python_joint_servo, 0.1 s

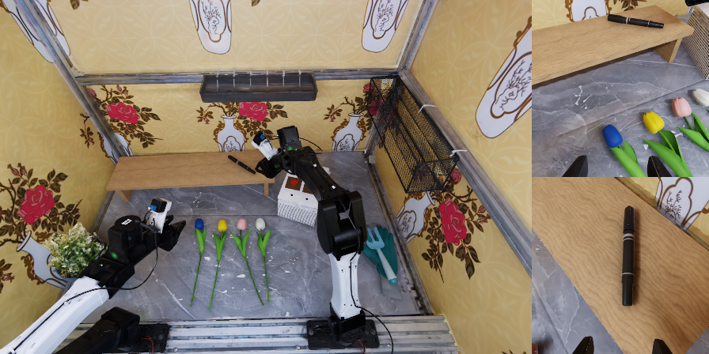R joints 16 119 105 -34 -26 -22, 508 -82 183, 47 58 -67, 76 -65 -3, 40. L joints -19 47 27 -6 5 3, 285 187 180, 81 -39 -44, -43 -90 0, 43. Camera -132 -97 878, 64 0 -76, -2 -100 -2
right.servo_j([0.285, 2.073, 1.831, -0.590, -0.455, -0.388])
right.gripper.move(0.040)
left.servo_j([-0.331, 0.828, 0.479, -0.111, 0.094, 0.049])
left.gripper.move(0.043)

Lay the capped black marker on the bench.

right.servo_j([0.283, 2.043, 1.830, -0.571, -0.466, -0.389])
right.gripper.move(0.041)
left.gripper.move(0.044)
